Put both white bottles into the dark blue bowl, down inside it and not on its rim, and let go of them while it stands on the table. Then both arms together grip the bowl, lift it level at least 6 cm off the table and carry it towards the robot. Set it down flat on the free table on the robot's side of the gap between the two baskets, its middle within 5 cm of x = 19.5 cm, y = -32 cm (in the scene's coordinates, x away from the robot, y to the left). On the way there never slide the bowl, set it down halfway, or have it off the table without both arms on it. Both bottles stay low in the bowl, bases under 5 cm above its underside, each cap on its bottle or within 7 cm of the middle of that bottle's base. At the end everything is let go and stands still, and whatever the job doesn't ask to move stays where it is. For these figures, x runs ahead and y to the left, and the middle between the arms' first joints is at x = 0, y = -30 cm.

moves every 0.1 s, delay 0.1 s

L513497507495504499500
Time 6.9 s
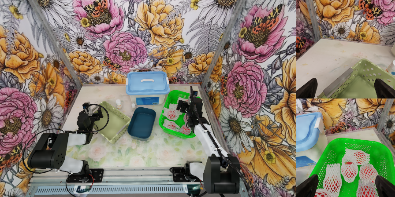C550 R561666386504545589599513489092 L402685387487519597599496514092

L525494515490507499500
L536489523485511499500
L539486526483512499500
L528496515484509499500
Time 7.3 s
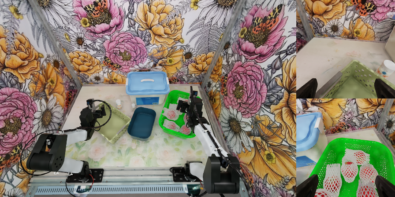C550 R561666386504545589599513489092 L411680394496528596600497506092

L529507511481510500494
L532512511478511500494
L527508511483509500500
L530507513482511500492
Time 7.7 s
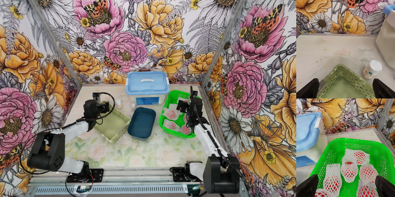C550 R561666386504545589599513489092 L420679399505542591600497496086

L532513512480512501492
L538514519477514502489
L539513519478515503492
L527513510482512503500
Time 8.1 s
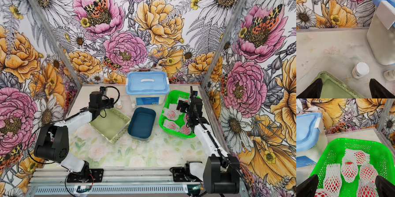C550 R561666386504545589599513489092 L430680406514557581599496485072

L521517505483511504495
L517519504484510504500
L518516509486510504500
L516513507489509503500
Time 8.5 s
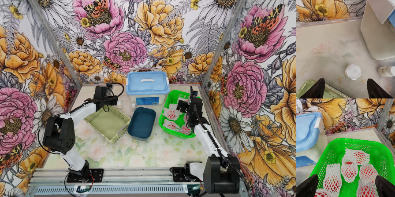C550 R561666386504545589599513489092 L435684409518568571597497478068

L513512504490508503500
L510511503492507502500
L510510504493506502500
L509510504494506502500
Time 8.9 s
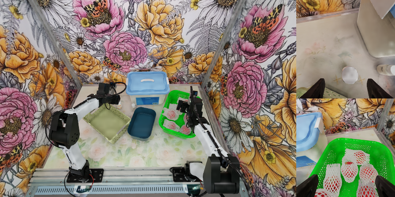C550 R561666386504545589599513489092 L438687411520574564596497473068

L508507504495505502500
L507507504495505502500
L507507504495505502500
L507507503496505501500
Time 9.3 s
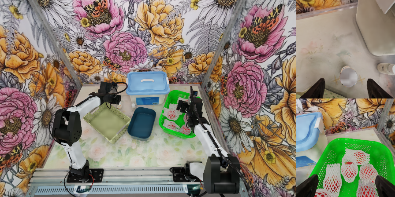C550 R561666386504545589599513489092 L439688412521577560595498470068

L506505502497504501500
L505504501498503501500
L505502502
L505501503
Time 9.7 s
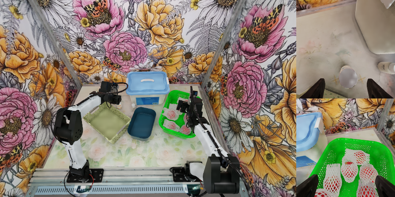C550 R561666386504545589599513489092 L439690411521579558595498469068

L505501503
L504501503
L504501503
L504501503
L504501503
L504501503
L504501502
L503500501
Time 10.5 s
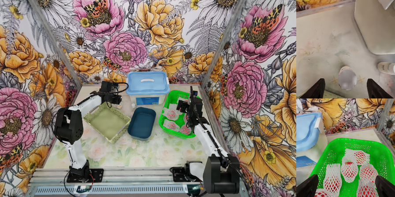C550 R561666386504545589599513489092 L440690412521579558595498468068

hold
hold
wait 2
L501507502497502501500
L502513502494503502500
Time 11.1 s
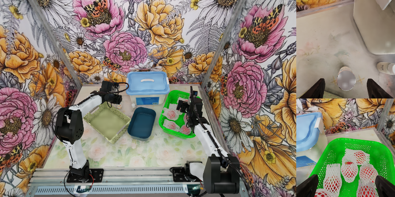C550 R561666386504545589599513489092 L440690412522579557594498467068

L502517502493503502500
L501514498494502502500
L500512496494503502500
L499509497495503503500
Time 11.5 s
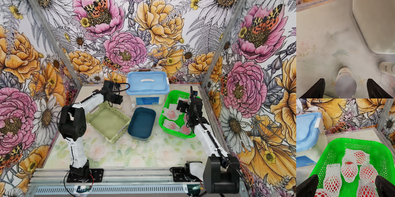C550 R561666386504545589599513489092 L441694413521583551593498465068

L500509498495503503500
L499509497495502503500
L499510496495502503500
L499510496495502503500
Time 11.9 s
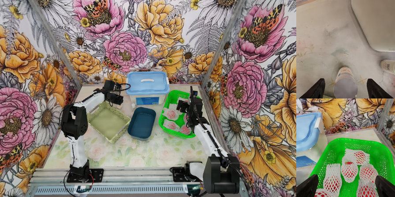C550 R561666386504545589599513489092 L441696413521585548593499462068

L499508497496502503500
L499508497496502502500
L498505497497501502500
L498504497
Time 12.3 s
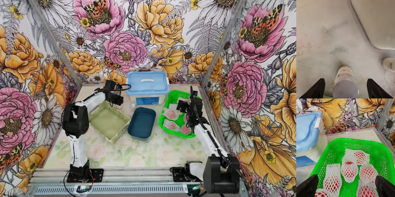C550 R561666386504545589599513489092 L441698413520587545592499460068

L499502497
L499502498
L499502499
L499502499
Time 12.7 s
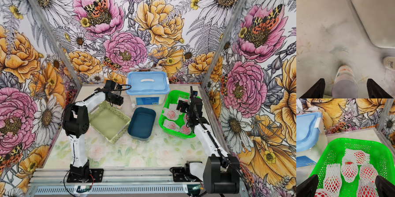C550 R561666386504545589599513489092 L441698413520588544592499460068

L499502499
L499502499
L499502499
L499502499
L499502499
L499502498
L499502499
L499502499
L499501499
L499501499500500500495
L499502499500500500495
L499502499500500500490
L499502499500500500490
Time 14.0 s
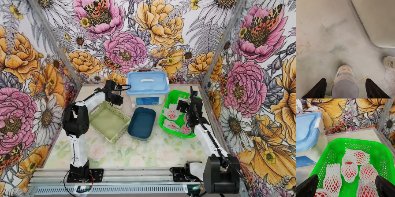C550 R561666386504545589599513489092 L441698413520588544592499460060

L499502499500500500490
L499503499500499500490
L499503499500499500490
L499503499500499500490
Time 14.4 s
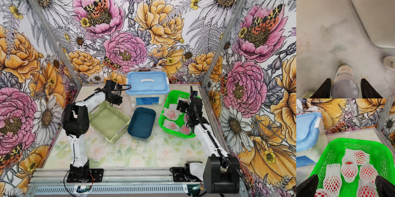C550 R561666386504545589599513489092 L441698413520588544592499460044

L499503499500499500490
L499502499500499500490
L499502499500499500490
L499502499500500500490
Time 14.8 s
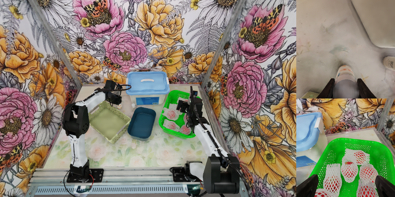C550 R561666386504545589599513489092 L441699413520588544592499460036

L499502499500500500495
L499502499500500500495
L499502499500499500495
L499502499500499500505
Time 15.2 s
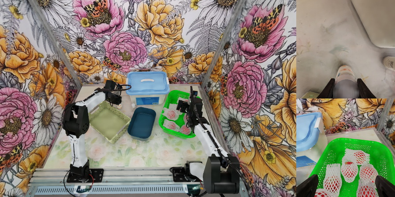C550 R561666386504545589599513489092 L441699413520588544592500460036

L499502499
L499502498
L499502498
L498485498
L498467498499497500500
L499445497499496500500
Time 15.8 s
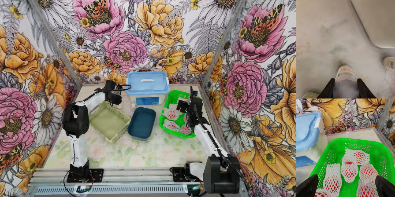C550 R561666386504545589599513489092 L441698412519588543592499460036

L501425497501495500500
L508420489501495500500
L513426478498495500500
L525439465496496501500
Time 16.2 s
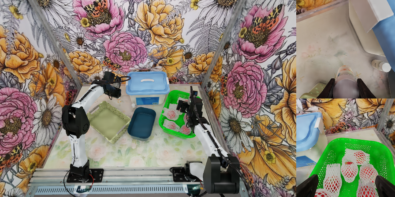C550 R561666386504545589599513489092 L444675414519586547593500462036

L533450458496496501500
L535470457495496502500
L532481460496495501500
L527481466499494501500
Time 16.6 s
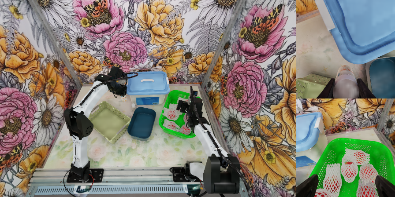C550 R561666386504545589599513489092 L460667403520588543592499460036

L513479478501494500500
L513481480503494500500
L518482479504494499500
L524485476504495499500
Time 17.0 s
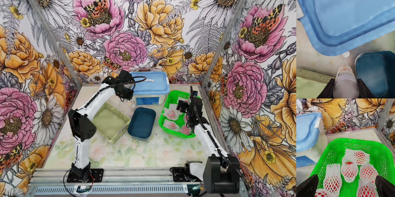C550 R561666386504545589599513489092 L467668396517590541593500463036

L519484482504496499500
L520489485505496498500
L520494488505495498500
L524501486505494499500
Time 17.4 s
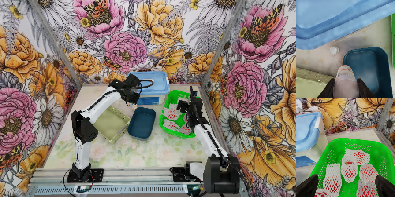C550 R561666386504545589599513489092 L477670390517590540592500462036

L518495491505495498500
L520501492505495498500
L518508496505495498500
L519518496504494499500
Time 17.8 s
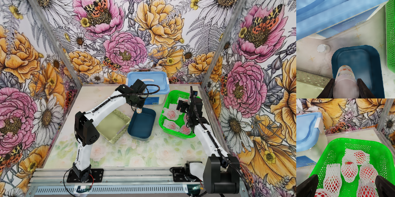C550 R561666386504545589599513489092 L485674385517590541593500462036

L513511499504495499500
L514516500504496498500
L512525503504496499500
L510533503503496500500
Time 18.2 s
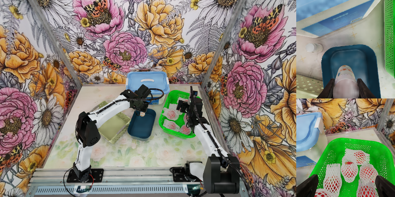C550 R561666386504545589599513489092 L490682382517589542593500463036

L508523504503496499500
L508518506504497498500
L506515507504497498500
L504515506504497499500
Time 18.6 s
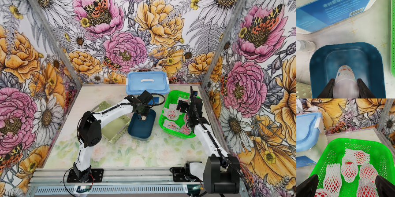C550 R561666386504545589599513489092 L492690382517589542593500464036

L503513505503497500500
L502512505503497500500
L501510505503497500500
L499509504503497500500
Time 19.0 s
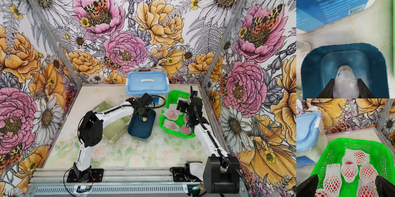C550 R561666386504545589599513489092 L493695382517589543594499465036

L499508504502497500500
L499508504502497501500
L500508504502498501500
L499506503
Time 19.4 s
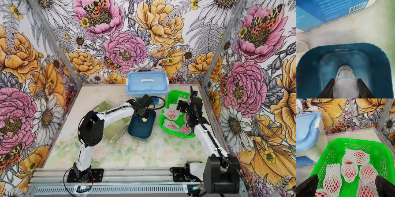C550 R561666386504545589599513489092 L493697382517588544594499465036

L498505503
L498502503
L498501503
L498502502
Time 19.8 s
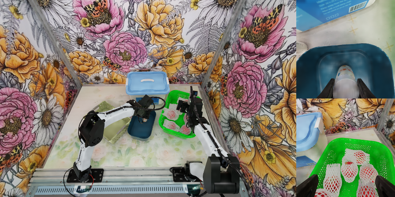C550 R561666386504545589599513489092 L493698382518588544594499465036

L497502502
L497502502
L497502502
L497502502
L497501502
L497501502
L497501502
L497502502
L497502502
L498501502
L498502501
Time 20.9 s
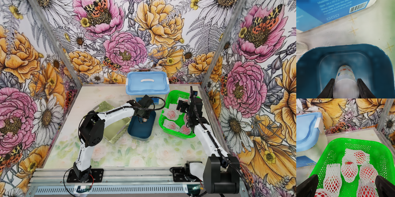C550 R561666386504545589599513489092 L493698382517588544594499465036

L498501501
L498501501501498501524
L498501501501498501524
L498500501501498501515
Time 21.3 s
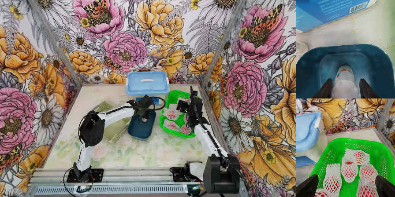C550 R561666386504545589599513489092 L493698383517588545594499466058

L498501500
L498491501500494497500
L498481501499490494500
L497470502499484491500
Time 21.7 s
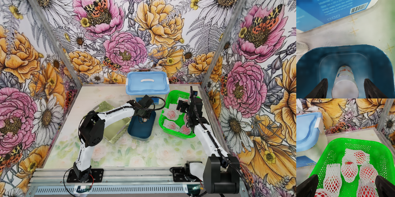C550 R561666386504545589599513489092 L493698383517588545595498468059

L496460504499480488500
L493454508500476487500
L487454510501475487500
L480461511502474488500
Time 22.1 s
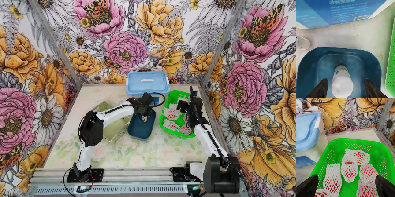C550 R561666386504545589599513489092 L494691384518587546598487486059

L472467513504473489500
L469472514505472490500
L468476513507472490500
L470481513508472490500
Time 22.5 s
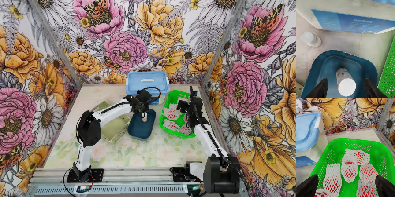C550 R561666386504545589599513489092 L488687387513585551597479510059

L472485514509473490500
L474486517511472490500
L474485518512472489500
L475487519513472489500
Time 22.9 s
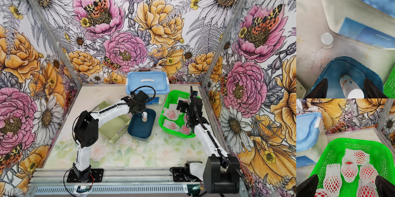C550 R561666386504545589599513489092 L482690390505582557591472532059

L474487520513472489500
L476490521512474490500
L478491521511477491500
L481494519509481493500
